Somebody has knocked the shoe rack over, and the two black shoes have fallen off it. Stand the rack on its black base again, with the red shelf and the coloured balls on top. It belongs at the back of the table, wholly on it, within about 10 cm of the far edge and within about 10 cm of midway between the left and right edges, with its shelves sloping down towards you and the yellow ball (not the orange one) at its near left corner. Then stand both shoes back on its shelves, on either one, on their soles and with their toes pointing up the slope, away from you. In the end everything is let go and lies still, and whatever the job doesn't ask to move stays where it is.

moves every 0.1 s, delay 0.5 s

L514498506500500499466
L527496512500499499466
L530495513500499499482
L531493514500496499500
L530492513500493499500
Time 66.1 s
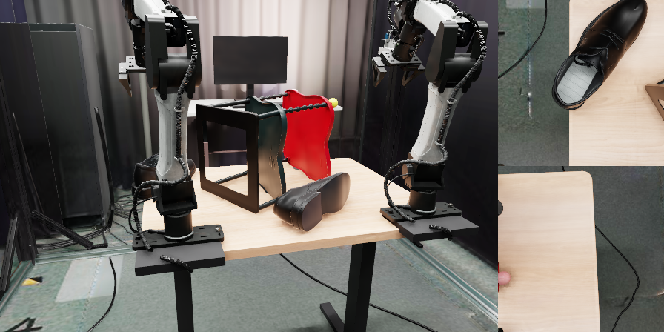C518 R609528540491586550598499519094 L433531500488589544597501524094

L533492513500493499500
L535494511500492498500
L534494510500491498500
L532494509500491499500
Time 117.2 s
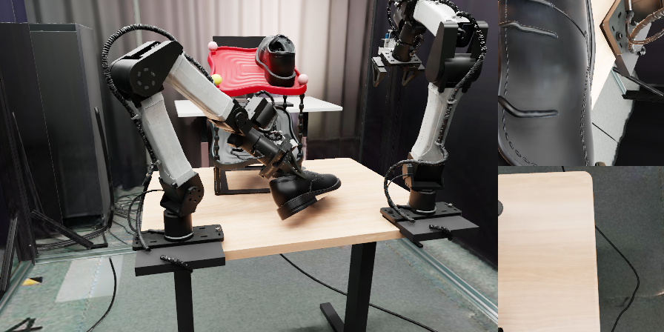C518 R609528540491586550598499519094 L535579467580560495554424464008

L506490502503501495493
L506491502503501495493
L505493501502501496493
L504496500501502497493
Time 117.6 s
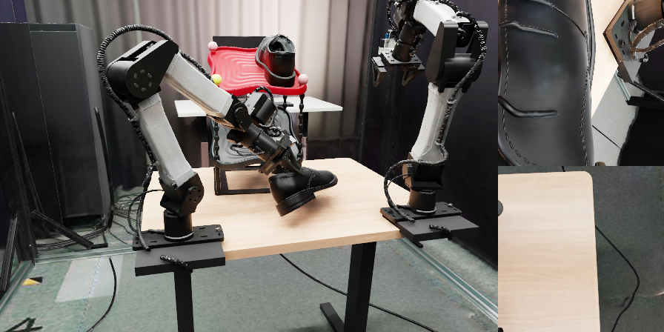C518 R609528540491586550598499519094 L535577469580560497555425464008

L502498499
L501500498
hold
hold
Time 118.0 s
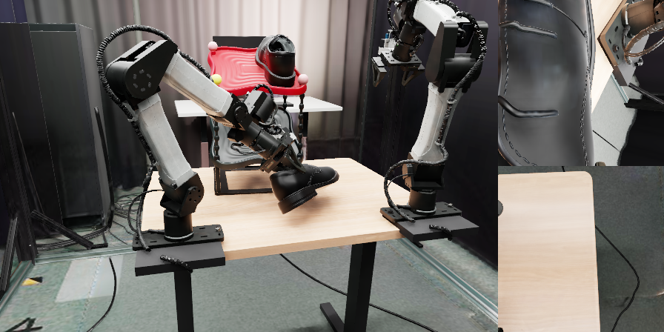C518 R609528540491586550598499519094 L536575470582557499553424462008

hold
hold
L499502500
L499502501
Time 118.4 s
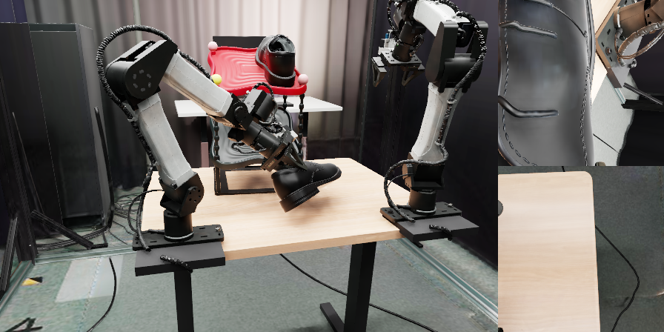C518 R609528540491586550598499519094 L537574469583556498551423462008

L502482502504500500493
L504461504508500499493
L505441505512500498493
L503430504515500498493
L500432500515500500493
L496439498514499503493
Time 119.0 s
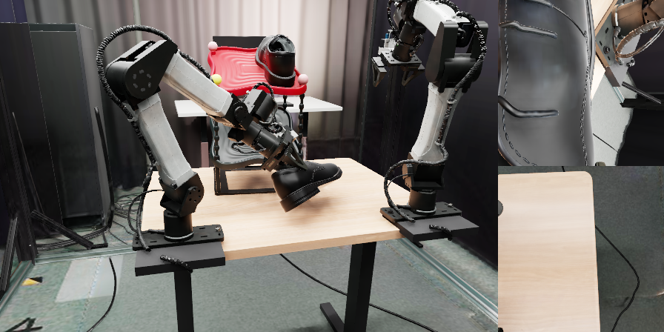C518 R609528540491586550598499519094 L537573469583556497551423462008

L493446498513498504493
L490447499513497505493
L489445500514496504493
L489442501515495504493
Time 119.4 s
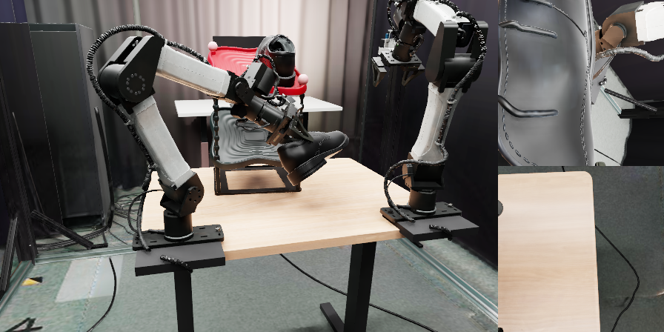C518 R609528540491586550598499519094 L541549473588547505543425450008

L488443504515494504493
L488446507515492505493
L486451512514490506493
L483455515514488507493
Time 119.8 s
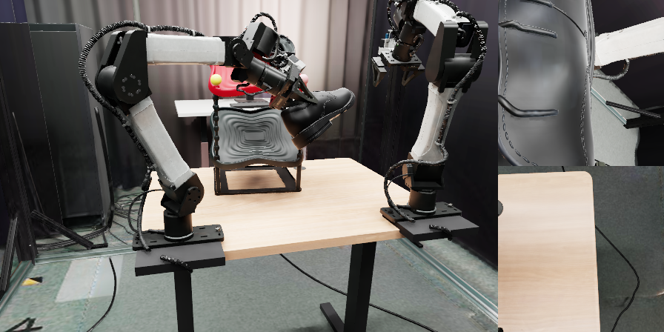C518 R609528540491586550598499519094 L541523473590543512541433438008

L476459521514484509493
L469461526514480510493
L465474531512477511493
L462487536509475513493
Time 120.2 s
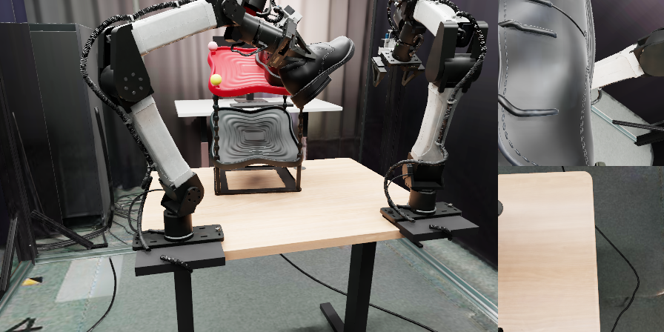C518 R609528540491586550598499519094 L538501473591536521540441429008

L467501536505476513493
L467509540503475515493
L466512542502474515493
L471512536501478513493
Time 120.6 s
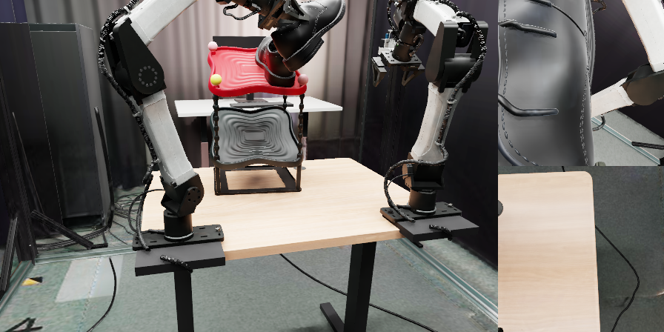C518 R609528540491586550598499519094 L530479477587531538549454426008

L468512538501476513493
L466513539501475514493
L471512535501479512493
L470516538500477513493
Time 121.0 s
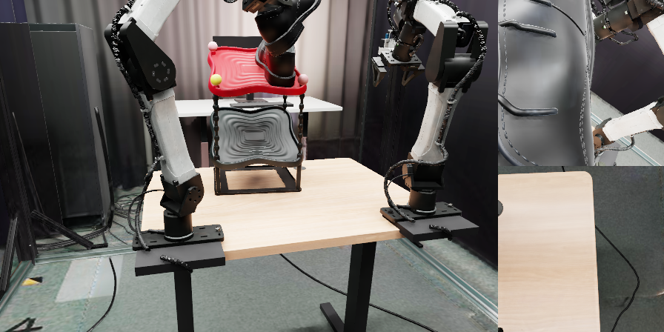C518 R609528540491586550598499519094 L521477485575536555566461436008

L468519540498476514493
L472516535499479513493
L470519538498477514493
L468522539497476515493
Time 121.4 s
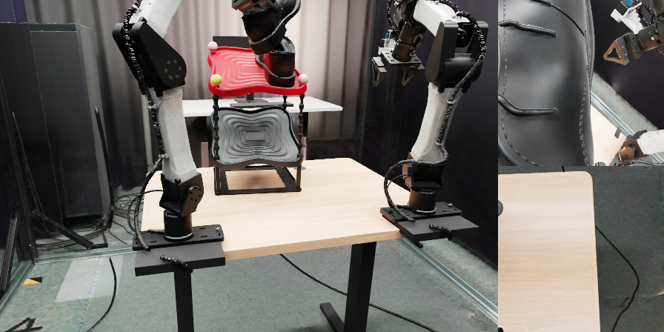C518 R609528540491586550598499519094 L515477493563540566577466447008

L471520534497478513493
L471522535497478513493
L473522532497480513493
L474520530497480512493
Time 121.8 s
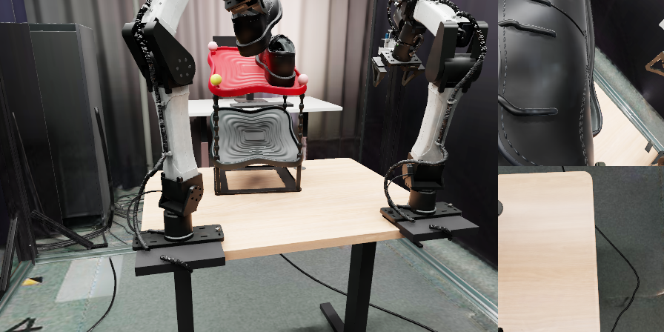C518 R609528540491586550598499519094 L508481502548546575588472461008

L476519527497482512493
L478517523497483511493
L478515519498484510493
L478514517498485509493
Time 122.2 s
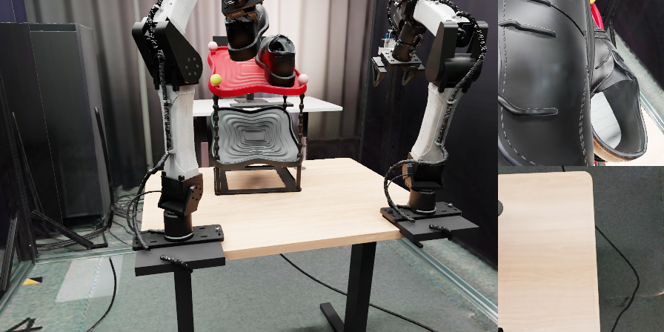C518 R609528540491586550598499519094 L504485510534551579594478474008

L479514516498485508493
L480515516498486508493
L482516516497486509493
L482516517497486509493
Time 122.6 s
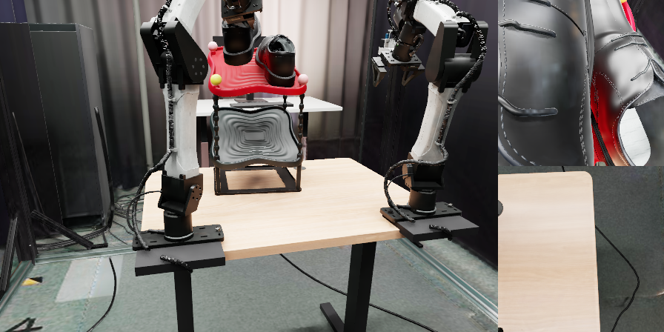C518 R609528540491586550598499519094 L502488515526554580596482481008

L483516516497486508493
L483514512497487507493
L482510508498488507493
L482509507499489507493
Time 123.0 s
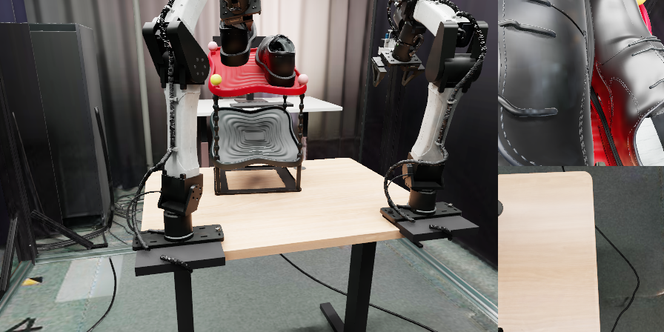C518 R609528540491586550598499519094 L500489518521555581598484485008

L483509507499489507493
L483510507499489507493
L484510506498490506493
L487510505498492506493
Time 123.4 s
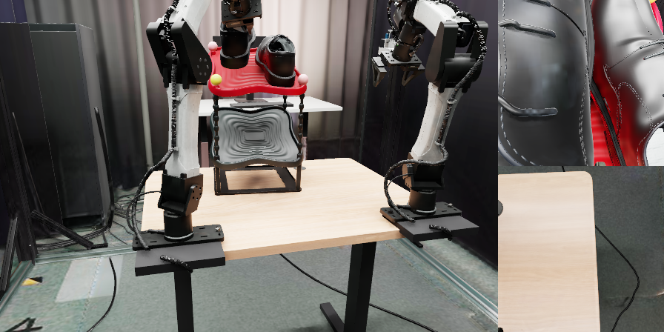C518 R609528540491586550598499519094 L500490519519557580598485487008

L490507504499494505493
L493505503499496504493
L496503502500497502493
hold
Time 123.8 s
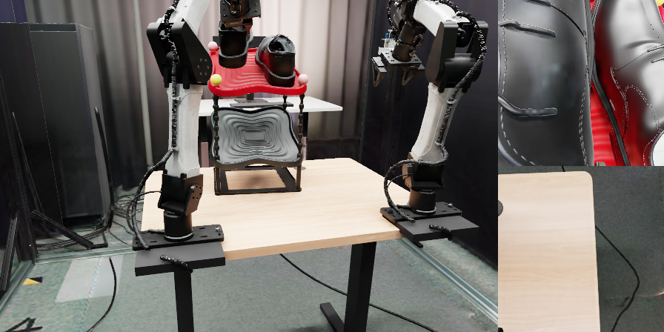C518 R609528540491586550598499519094 L498491520515557581599487491008

hold
L501496499
L501495499
L501496499
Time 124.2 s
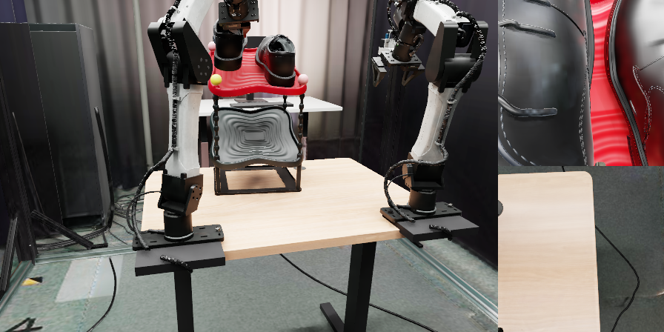C518 R609528540491586550598499519094 L496492521508558581600491496008

L501496498
L501496499
L501496499
L501496499
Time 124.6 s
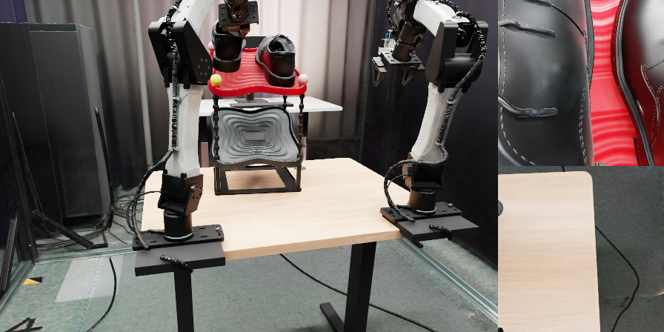C518 R609528540491586550598499519094 L495493522507559580600492498008

L501496499
L501496499
L501496499
L501496499
L500496499
L500496499
L509502503500499498493
L518507507499497497493
L516516510495497497493
L512526515491497498493
L505533515490498500493
L503535512490499500493
L502533508492499500493
L501524503495500499493
L498508498
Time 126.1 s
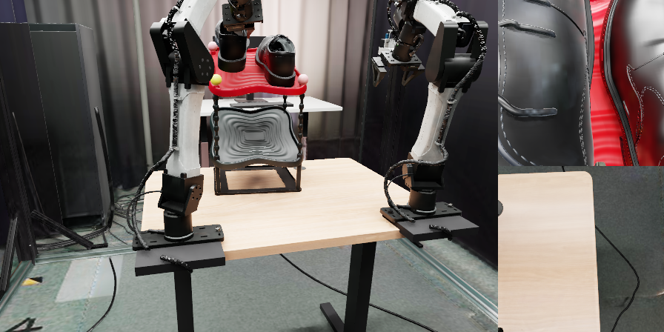C518 R609528540491586550598499519094 L499494522508559580599488499008

L498506498
L498505499
L498505499
L497506499498500500523
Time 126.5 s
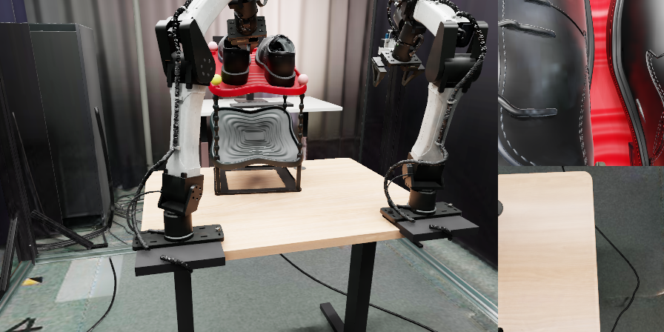C518 R609528540491586550598499519094 L500504526506565576599489502008

L497506498498500500523
L497506498497500500517
L498516496493501503500
L500523498491501505500
